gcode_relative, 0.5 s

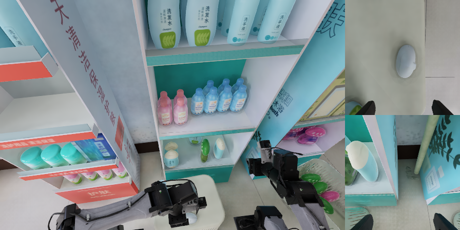R 222 -334 206, 76 -5 -65, -4 -100 3, 73. L 61 32 147, -2 -30 -95, -100 -2 3, 67. Camera -76 63 884, 68 -4 -73, -10 -99 -3

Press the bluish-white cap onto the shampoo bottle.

T1 G91 G1 X0.0 Y-0.7 Z-0.2 A0.2 B0.2 C-0.3 S74.4
T2 G91 G1 X-6.4 Y-15.6 Z-15.5 A1.5 B0.3 C-3.6 S66.0
